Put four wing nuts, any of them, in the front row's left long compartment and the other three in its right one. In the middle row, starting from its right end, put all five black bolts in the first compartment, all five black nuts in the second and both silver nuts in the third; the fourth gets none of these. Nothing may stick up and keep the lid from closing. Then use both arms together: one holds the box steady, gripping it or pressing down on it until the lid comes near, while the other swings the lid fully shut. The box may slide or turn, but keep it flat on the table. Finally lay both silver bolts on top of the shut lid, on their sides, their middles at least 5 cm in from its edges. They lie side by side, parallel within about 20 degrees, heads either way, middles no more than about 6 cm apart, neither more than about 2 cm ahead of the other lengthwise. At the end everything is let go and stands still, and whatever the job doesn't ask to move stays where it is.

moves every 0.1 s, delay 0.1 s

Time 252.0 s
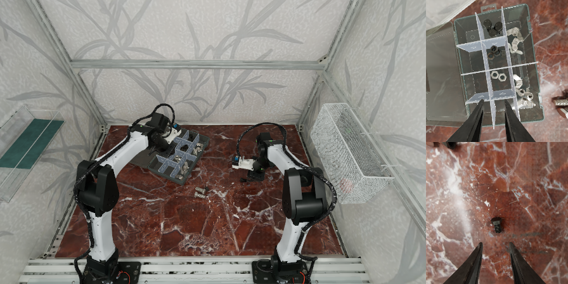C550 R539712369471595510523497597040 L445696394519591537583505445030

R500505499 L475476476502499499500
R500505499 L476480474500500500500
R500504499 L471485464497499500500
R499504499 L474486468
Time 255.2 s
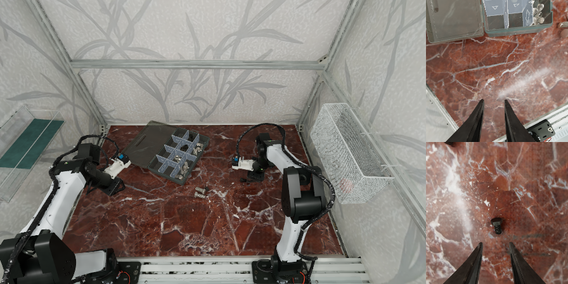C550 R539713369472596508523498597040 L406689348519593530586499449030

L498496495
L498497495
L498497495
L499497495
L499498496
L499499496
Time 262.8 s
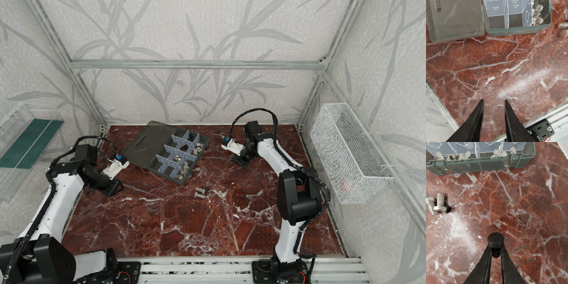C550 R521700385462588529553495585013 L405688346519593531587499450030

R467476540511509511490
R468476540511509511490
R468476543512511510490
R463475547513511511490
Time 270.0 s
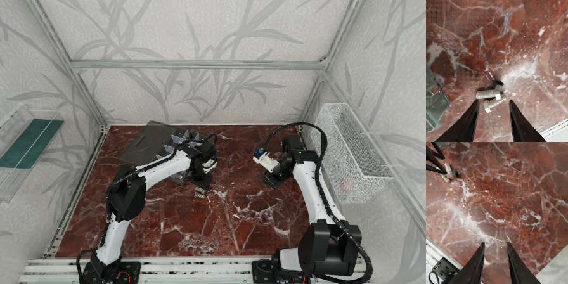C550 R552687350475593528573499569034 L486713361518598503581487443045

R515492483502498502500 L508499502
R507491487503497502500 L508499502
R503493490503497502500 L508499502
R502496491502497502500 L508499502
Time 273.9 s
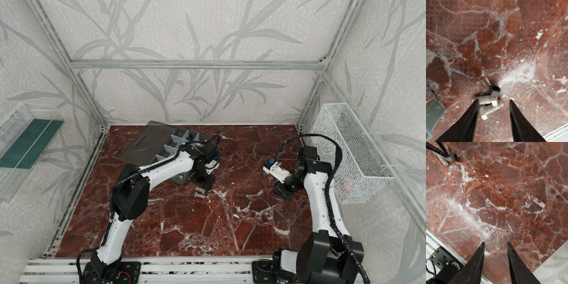C550 R559689343474593528572499570034 L489716362518598503580487441045

R500498501 L500511498500505500500
R500498501 L500511498500504500500
R500498501 L499514497500503501500
R500498501 L498516496499503501500
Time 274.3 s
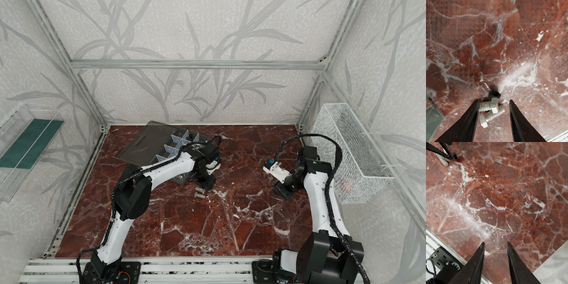C550 R559689343474592528572499570034 L490717363519598504579487440045

R500498501 L497517495499503502500
L497517496499502502500
L497514496
L497511496
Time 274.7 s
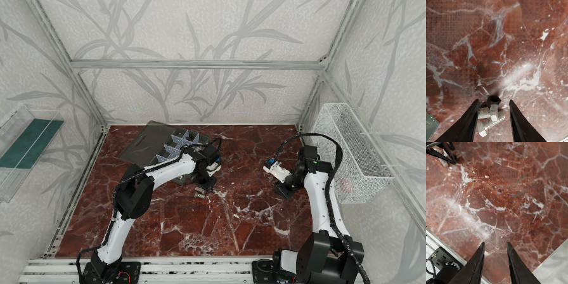C550 R559688343474592528572499570034 L491720362519598504578487439045

L496508496
L495507495
L495507495
L495507495
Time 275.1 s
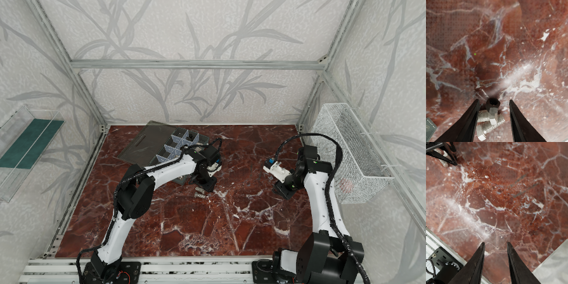C550 R559688343474592528572499570034 L491721362519598504578487439045

L495506495
L495506495
L495506495
L495506495
L495506495
L496505496
L498503498
hold
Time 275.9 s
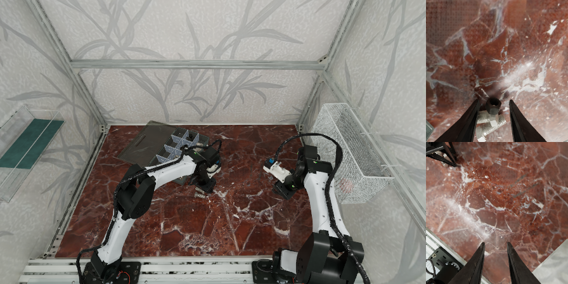C550 R559688343474592528572499570034 L490722362518598503578488439045

L499501499500501500460
L499501499500501500460
L499501499500501500474
L499500499500501500477
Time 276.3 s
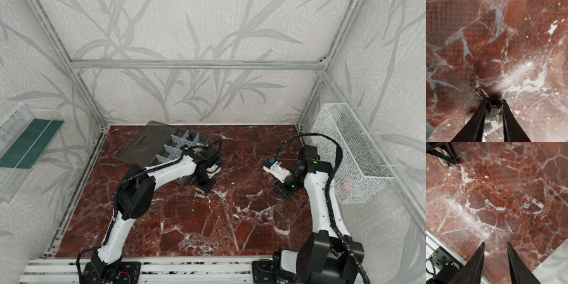C550 R559688343474592528572499570034 L490722362518598503578488439024

L499501499500501500477
L499500499500501500477
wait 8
L491490496499499503490
L485479493499498506490
L484464493501498506490
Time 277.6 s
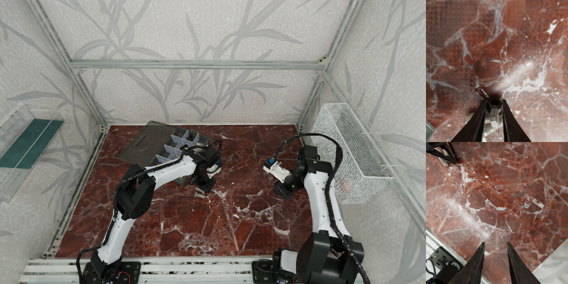C550 R559688343474592528572499570034 L490722361517598503577488438024

L485449495503498504490
L491438499506498501490
L497431510511499497490
L498432517513500495490
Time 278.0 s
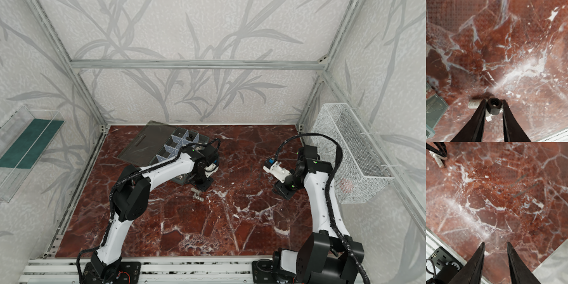C550 R559688343474592528572499570034 L486712360512599505578493438024

L497436521513501495490
L496452516510501496490
L491464524510500497490
L483472534511499497490
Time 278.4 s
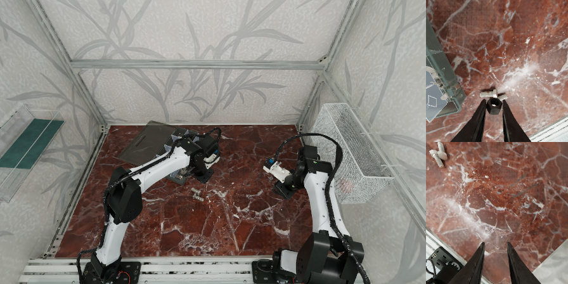C550 R559688343474592528572499570034 L487702364516598513576496435024

L480472546513498496490
L485472542512498495490
L488473543513498495490
L488477543513498496490
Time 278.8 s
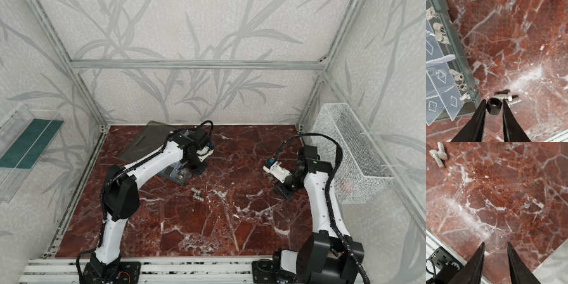C550 R559688343474592528572499570034 L480699374516597520578500437024

L484480547513498496490
L480483552513497497490
L478487555513497497490
L480489553512498498490
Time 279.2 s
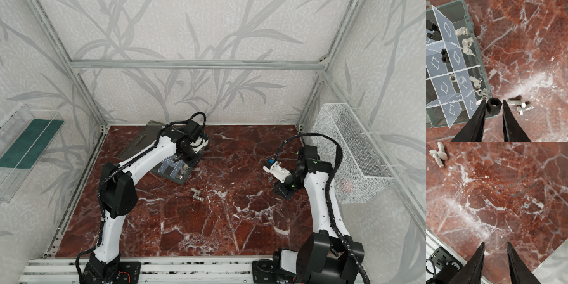C550 R559688343474592528572499570034 L473697386517594528579504439024

L482490552512498498490
L483487553513498498490
L482486553513498497490
L483486555514497496490
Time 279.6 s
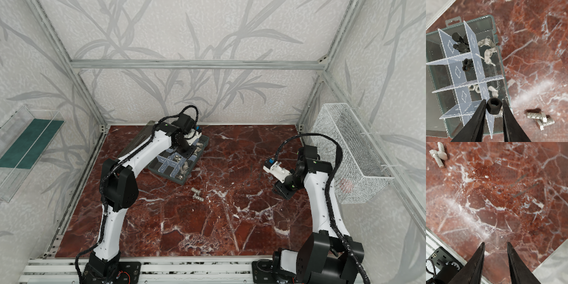C550 R559688343474592528572499570034 L467698398517592535580508441024

L484486556515497496490
L487486558516497495490
L493486544514498496490
R491498512503501503500 L496496534512498496490
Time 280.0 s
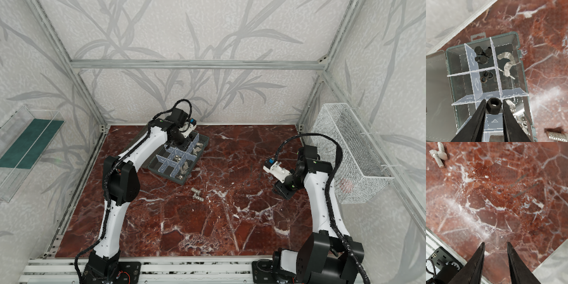C550 R559688343474592528572499570034 L462699411517588544582512444024

R482496525507502506500 L498507526509498497490
R478495533509503507500 L498514523508498498490
R471496536509501509487 L497517520506498499490
R468497537509499509487 L496517519505498499490
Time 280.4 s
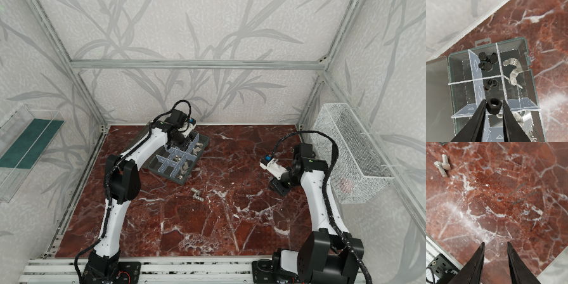C550 R554688349469589533572499569028 L462704414517587546582513444024

R464496538509498509493 L497516518505498499490
R471496532508498507500 L497510517505498498490
R470495532509498508487 L497507515505498498490
R469495533509498509487 L497506515504498498490
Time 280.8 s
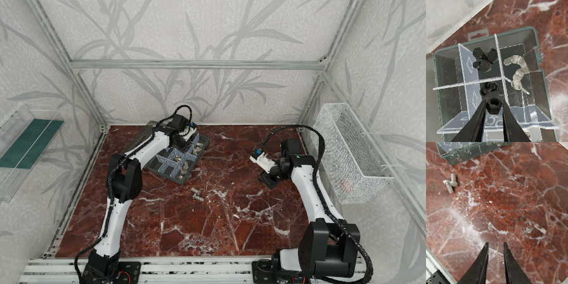C550 R544688357462585536569501572015 L462711415517587546582513445024

R463495536510496510494 L498507514504498499490
R469495531509497508500 L498506513503498499490
R469494532510497509494 L499502512503498498514
R467493534510497510493 L499499510503499498506
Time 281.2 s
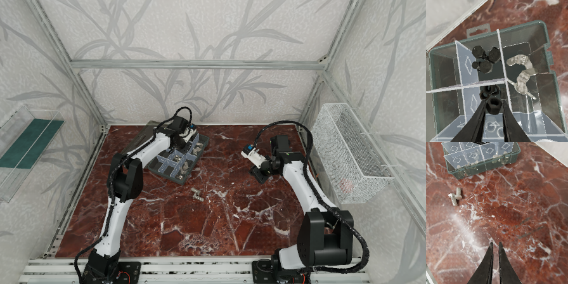C550 R534689364454580538565502576000 L461713417515587547583515446024

R461493537511496511500 L499498509503499498505
R468494531509497509500 L502499507502500498500
R468492531510496510500 L502492504500497494500
R466491533511496510500 L503484500497494491500
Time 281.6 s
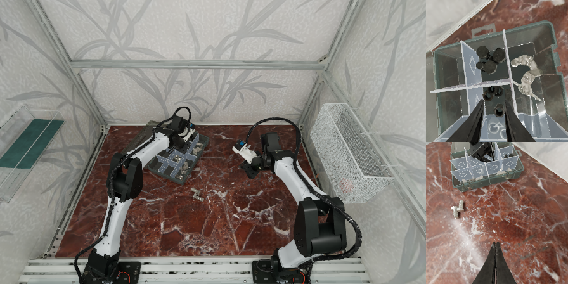C550 R525690371446575539562503579000 L460713417515587548583515447030

R460491537512495511500 L504477497495491488500
R468492529510496509500 L504477497496492489500
R468491530510496510500 L506464503500491487509
R466490532511496511500 L507452508503490484509
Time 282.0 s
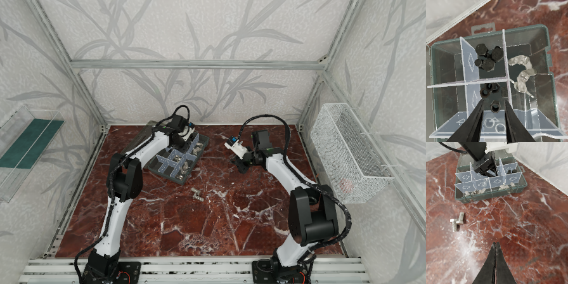C550 R516690378439568540558503582000 L460712416516588544587508451033

R459491536511495512500 L510438511505489481506
R467493527509496509500 L509442511506491483500
R468492527509496510500 L503438509508491483517
R466490529510496510500 L497435506509490482516
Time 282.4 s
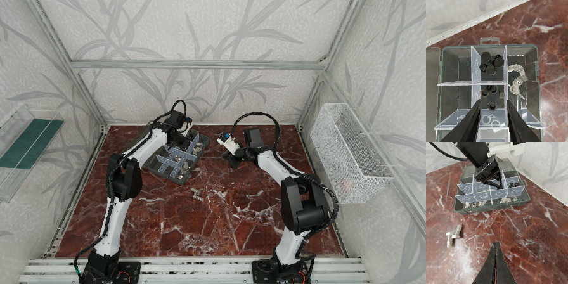C550 R506691385432561540554504584000 L462705417523586546591498458046

R459491534511495511500 L492428506511489480509
R468493525509496509500 L493436509511491483500
R469494525509497509500 L487445504511489482515
R468493528509497509500 L482456497509488481515
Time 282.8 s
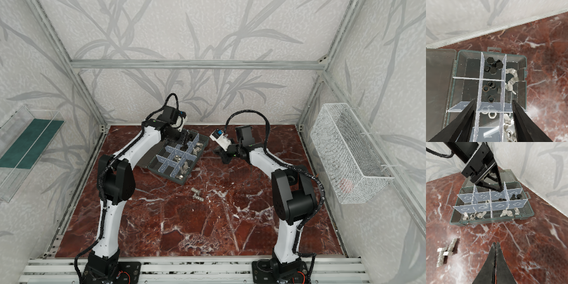C550 R497693392426554540550504587000 L459694416528581552593489466061

R464493532510496509500 L478462491507488481508
R461501530509496508500 L474457494509485478515
R462506528509496508500 L472455494511484475515
R470503522508497507500 L479458497511487478508
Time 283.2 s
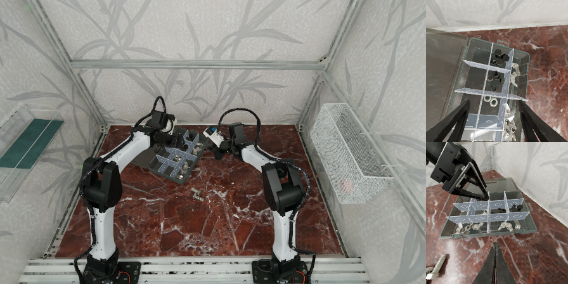C550 R487695400422548539546502589000 L450695407531579553595476480082

R475508519507498506500 L479459497511486477500
R479510517507498506500 L478461497511485476500
R482506515507499505500 L483465497510488480500
R485509511506499504500 L479463497510487479500
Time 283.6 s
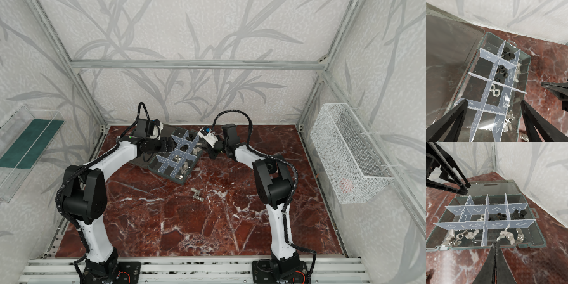C550 R481702405419545538544502590000 L441695400535574558592461494082

R487509508505500503500 L477461496511486477500
R489503508505500503500 L481464497510489481500
R491499507505500503500 L478464496510487480500
R493495507505500503500 L477464495511486478500
